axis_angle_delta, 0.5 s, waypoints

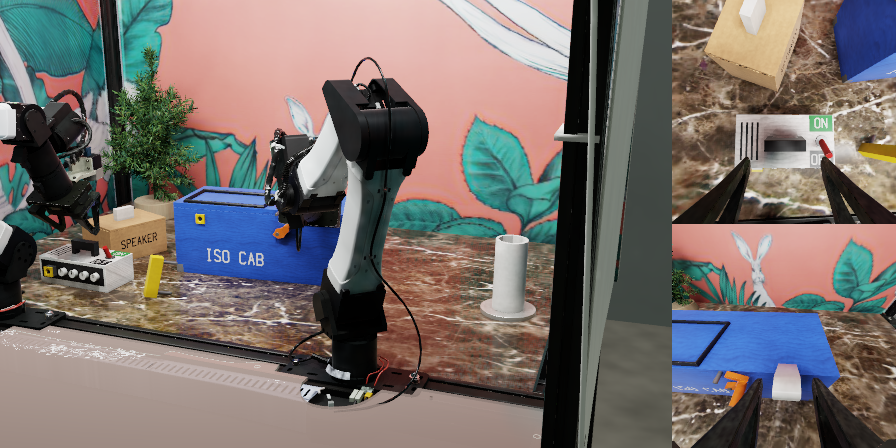R 307 -134 153, 94 12 -32, 13 -99 0, 50. L 189 293 108, 48 -3 -88, -4 -100 1, 74. Camera -973 -642 518, 90 34 -27, 35 -94 0

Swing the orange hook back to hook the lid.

right position: -5.8 0.3 0.4; rotation: -0.64 0.45 -0.62 0.5; gripper: 5.0
left position: 0.0 0.0 -0.1; rotation: -0.21 0.24 -0.95 0.8; gripper: 7.5
